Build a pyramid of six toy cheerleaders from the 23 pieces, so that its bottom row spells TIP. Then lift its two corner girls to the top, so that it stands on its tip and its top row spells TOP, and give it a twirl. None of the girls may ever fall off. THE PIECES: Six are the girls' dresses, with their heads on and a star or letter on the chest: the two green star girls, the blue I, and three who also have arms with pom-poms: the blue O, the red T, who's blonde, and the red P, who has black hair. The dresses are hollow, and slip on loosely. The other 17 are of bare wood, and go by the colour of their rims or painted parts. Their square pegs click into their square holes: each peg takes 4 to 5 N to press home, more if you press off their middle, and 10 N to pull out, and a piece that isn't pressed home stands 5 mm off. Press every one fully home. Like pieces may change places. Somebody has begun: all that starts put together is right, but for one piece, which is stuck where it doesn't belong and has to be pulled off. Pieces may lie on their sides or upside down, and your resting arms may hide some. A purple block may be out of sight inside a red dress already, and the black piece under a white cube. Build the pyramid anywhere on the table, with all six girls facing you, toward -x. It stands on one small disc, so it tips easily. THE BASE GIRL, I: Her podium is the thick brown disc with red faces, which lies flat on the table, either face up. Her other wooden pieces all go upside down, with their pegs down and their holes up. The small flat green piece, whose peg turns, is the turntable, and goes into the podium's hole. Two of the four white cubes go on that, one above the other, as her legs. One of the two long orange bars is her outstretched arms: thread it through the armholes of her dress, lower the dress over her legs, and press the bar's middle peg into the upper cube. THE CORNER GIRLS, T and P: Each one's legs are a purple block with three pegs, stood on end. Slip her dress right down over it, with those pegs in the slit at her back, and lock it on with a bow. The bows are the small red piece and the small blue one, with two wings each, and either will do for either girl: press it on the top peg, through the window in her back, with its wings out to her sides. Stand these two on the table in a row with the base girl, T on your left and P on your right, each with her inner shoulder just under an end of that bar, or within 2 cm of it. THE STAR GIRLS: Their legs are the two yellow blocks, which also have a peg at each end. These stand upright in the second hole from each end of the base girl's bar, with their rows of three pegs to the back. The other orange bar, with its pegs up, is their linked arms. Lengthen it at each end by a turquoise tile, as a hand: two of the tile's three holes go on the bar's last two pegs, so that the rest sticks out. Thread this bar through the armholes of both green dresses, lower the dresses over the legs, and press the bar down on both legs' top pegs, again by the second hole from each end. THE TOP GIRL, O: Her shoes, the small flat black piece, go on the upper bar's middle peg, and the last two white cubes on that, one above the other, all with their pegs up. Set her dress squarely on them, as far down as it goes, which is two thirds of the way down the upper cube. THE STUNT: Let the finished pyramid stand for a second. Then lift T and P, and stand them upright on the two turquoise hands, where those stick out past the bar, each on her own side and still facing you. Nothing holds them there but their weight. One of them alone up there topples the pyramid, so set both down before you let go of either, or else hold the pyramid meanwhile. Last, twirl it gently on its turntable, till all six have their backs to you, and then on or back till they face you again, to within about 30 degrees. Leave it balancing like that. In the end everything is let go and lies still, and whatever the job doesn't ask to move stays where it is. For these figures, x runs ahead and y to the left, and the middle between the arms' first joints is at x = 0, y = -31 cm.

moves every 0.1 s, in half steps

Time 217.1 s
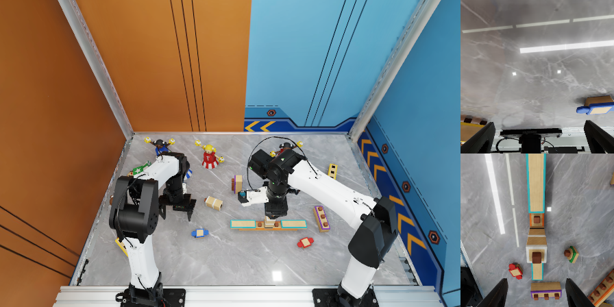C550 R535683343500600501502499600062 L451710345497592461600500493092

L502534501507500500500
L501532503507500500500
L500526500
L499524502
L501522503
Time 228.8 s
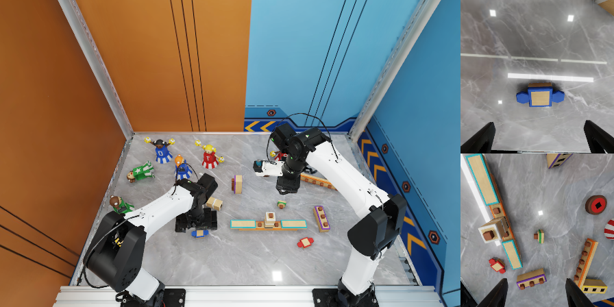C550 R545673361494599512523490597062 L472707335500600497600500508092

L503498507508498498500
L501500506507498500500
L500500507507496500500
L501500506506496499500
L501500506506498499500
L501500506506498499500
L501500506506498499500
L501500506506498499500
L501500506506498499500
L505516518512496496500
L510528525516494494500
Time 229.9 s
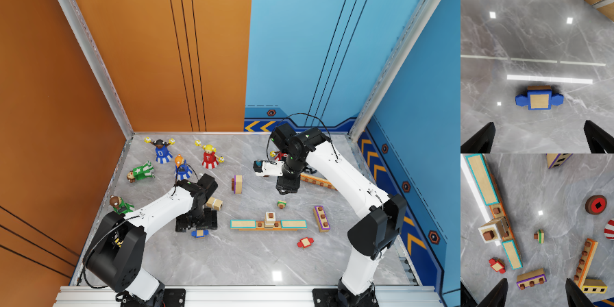C550 R545673361494599512523490597062 L472709336500600499600500509092

L511528528516494494500
L509526523512496496500
L506526516508498498500
L503522507
L502524504
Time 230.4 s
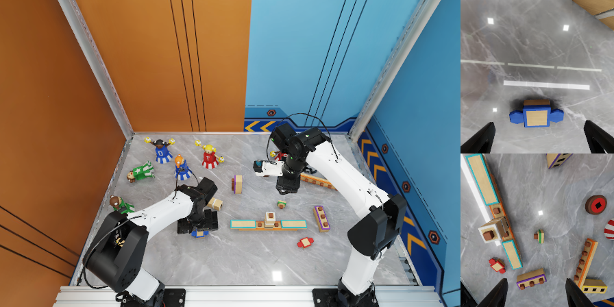C550 R545673361494599512523490597062 L473713337502600504599497510092

L502524504
L501528503
L501524503
L498522499498500503500
L498522496496500502500
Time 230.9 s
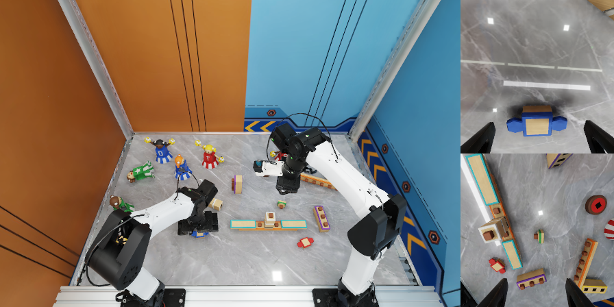C550 R545673361494599512523490597062 L473716337502600504599497510092

L494522494
L496518495
L498514496
L500510500
L500510500
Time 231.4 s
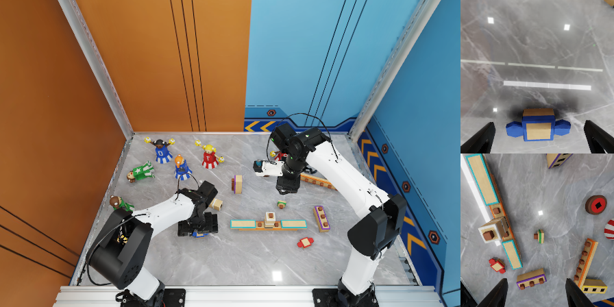C550 R545673361494599512523490597062 L473717337502600503599498510092

L499510497
L499510497
L499510497
L500510500
L500510500
L498508499
L498506499
L499506497
L501506498
L501506498
L500504500
L498504499
L500504500
L500504500
L500504500
L500504500
L500504500
L500504500
L500504500
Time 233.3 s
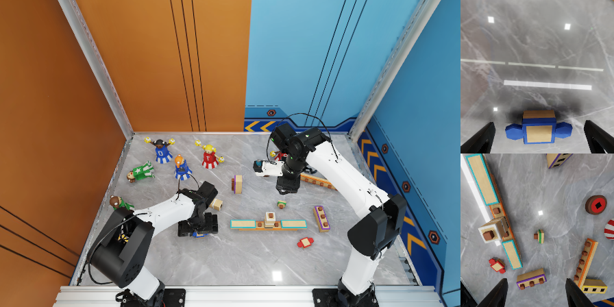C550 R545673361494599512523490597062 L473718337502600503599498510092

hold
hold
hold
hold
L500500500499500502460
L500500500499500502460
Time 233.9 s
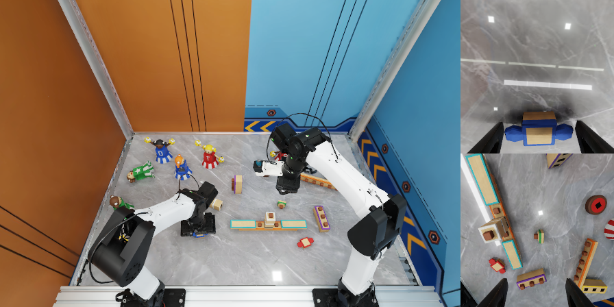C550 R545673361494599512523490597062 L473718337502600502599498510075

L500500500499498502460
L500500500500498500460
L500500500500500500460
L500498500500498500460
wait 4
L495482490495500504490
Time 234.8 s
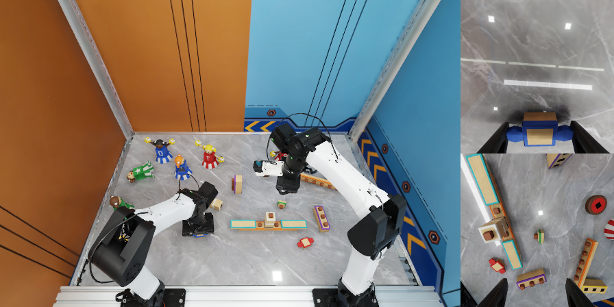C550 R545673361494599512523490597062 L473718337501600502599499511063

L488464478490500505490
L489450484492494505490
L498440496497488501490
L501450506504472498490
L504462509507458497490
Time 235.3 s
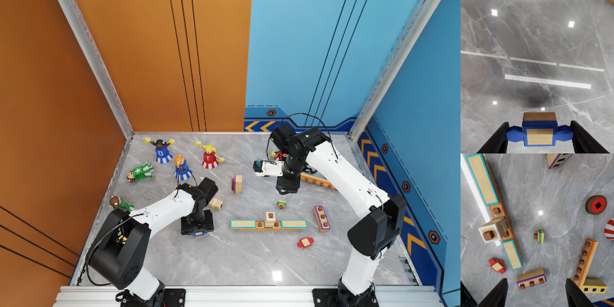C550 R545673361494599512523490597062 L472713336499600499598501518063

L501476506506448499490
L502480508506444499490
L503482514508446498490
L505482518509452496490
L505492518509466496490
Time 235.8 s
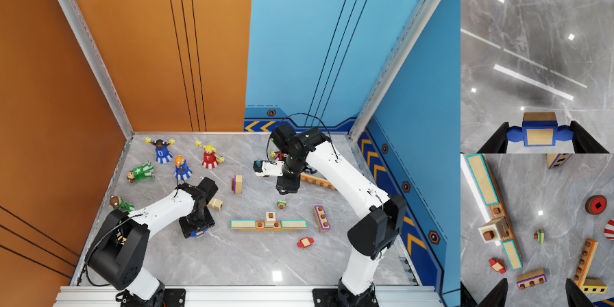C550 R545673361494599512523490597062 L472712336499600499589501545063

L508500517510480495490
L506506516509490496490
L502506511508496498490
L498510503504498500490
L495512497501500503490
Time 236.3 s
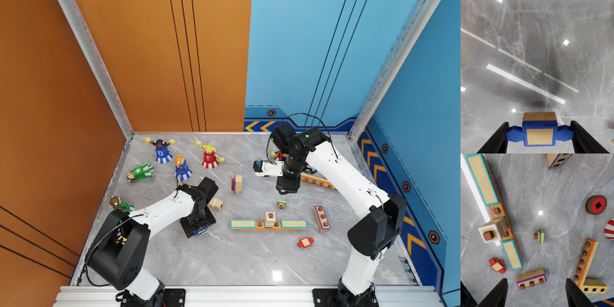C550 R545673361494599512523490597062 L473713338501600503585497552063

L493514493
L493514493498502503490
L494512494
L497506498
L497504498
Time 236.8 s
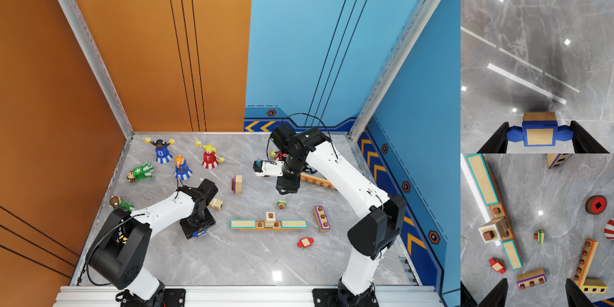C550 R545673361494599512523490597062 L473715337501600502585498552063

L497504498
L497504498
L495504497
L495504497
L495504497
L495504497
L495504497
L497502498
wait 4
L497506501
L501512503502502501490
L501516503
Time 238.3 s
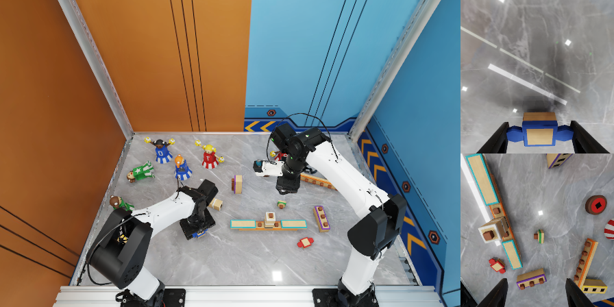C550 R545673361494599512523490597062 L472716337500600502585499552063

L499518502
L498516499499502502490
L498512499
L498508499
hold
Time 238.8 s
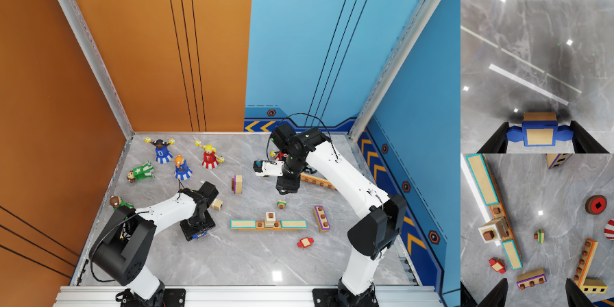C550 R545673361494599512523490597062 L472718337499600502585500552063

hold
hold
hold
L500502500500502500531
L500502500500502500531
L500500500500500500526
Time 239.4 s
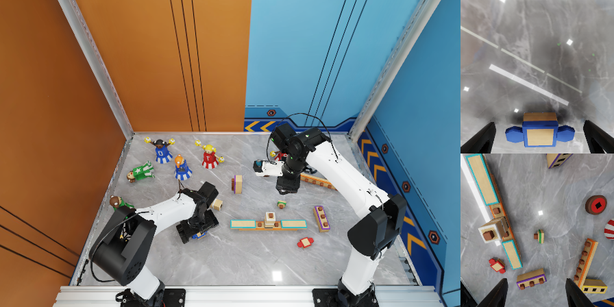C550 R545673361494599512523490597062 L472719337499600502586500551092

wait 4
L498500496
L494500491496500502500
L492482486495500504500
L492464483492500505500
L494448484493502503500
L499432490
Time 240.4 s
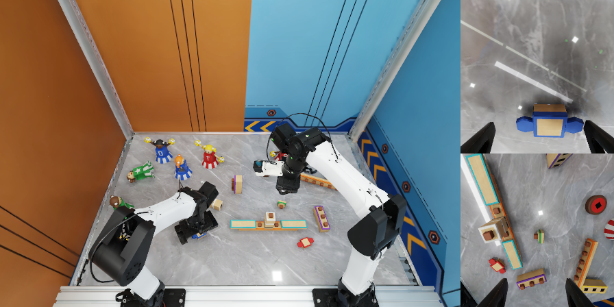C550 R545673361494599512523490597062 L471716334496600498586504551092

L503426488492504495500
L503424481482506491500
L506430487470508483500
L506436490461506475500
L506462502459504471500
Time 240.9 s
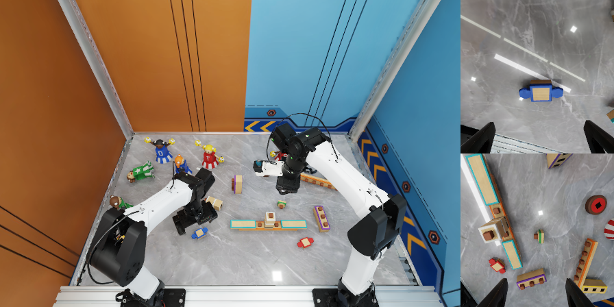C550 R545673361494599512523490597062 L472704336503599489587502549092

L510486504461504468500
L512494496469504473500
L510498495478502479500
L508498498485500483500
L505502503487496487500
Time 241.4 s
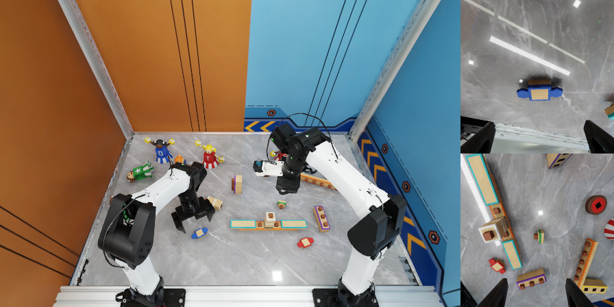C550 R545673361494599512523490597062 L471706337513596474588501548092

L501504506489494488500
L502502508490494489500
L504502509492494490500
L502502511492494490500
L505500510494496491500
